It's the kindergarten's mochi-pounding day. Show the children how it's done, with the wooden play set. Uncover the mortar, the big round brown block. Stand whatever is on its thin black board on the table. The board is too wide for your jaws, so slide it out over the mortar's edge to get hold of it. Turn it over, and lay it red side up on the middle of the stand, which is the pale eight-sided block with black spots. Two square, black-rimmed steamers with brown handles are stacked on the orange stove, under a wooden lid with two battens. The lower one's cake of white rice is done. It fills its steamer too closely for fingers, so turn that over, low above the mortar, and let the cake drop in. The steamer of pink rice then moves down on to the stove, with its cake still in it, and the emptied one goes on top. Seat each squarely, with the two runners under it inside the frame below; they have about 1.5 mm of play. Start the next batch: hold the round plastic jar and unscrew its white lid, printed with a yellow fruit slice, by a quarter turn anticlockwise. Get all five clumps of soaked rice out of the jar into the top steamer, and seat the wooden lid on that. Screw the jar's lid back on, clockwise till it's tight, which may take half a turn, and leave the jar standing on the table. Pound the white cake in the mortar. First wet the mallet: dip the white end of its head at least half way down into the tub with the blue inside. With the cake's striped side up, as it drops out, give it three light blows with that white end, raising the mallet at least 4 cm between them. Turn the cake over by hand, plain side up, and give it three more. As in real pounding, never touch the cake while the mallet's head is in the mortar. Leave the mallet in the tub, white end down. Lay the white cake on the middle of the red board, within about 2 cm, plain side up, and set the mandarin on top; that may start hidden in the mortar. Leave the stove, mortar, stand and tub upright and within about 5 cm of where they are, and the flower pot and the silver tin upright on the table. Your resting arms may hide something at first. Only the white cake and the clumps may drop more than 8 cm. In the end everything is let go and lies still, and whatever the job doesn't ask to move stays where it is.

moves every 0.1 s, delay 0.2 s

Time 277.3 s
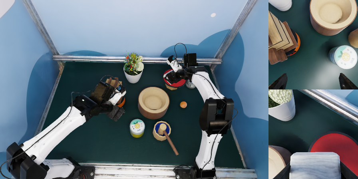C556 R560690405461575553581500559074 L482679340538583541575499434086

R516519519498501501490
R509516511
R505519506497500501490
R503519506
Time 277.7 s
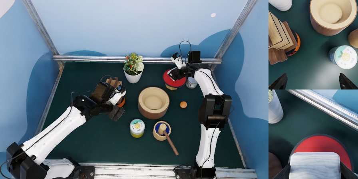C556 R567693413463575555583500556074 L482679340538583541575499434086

R503520507
R504520508
R504518508
R503514508
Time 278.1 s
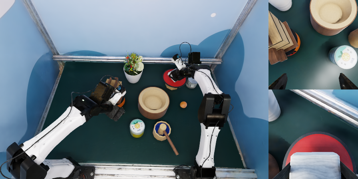C556 R568697413462576553583501556074 L482679340538583541575499434086

R501513507501500501490
R500513506
R499516505501500500490
R499518502
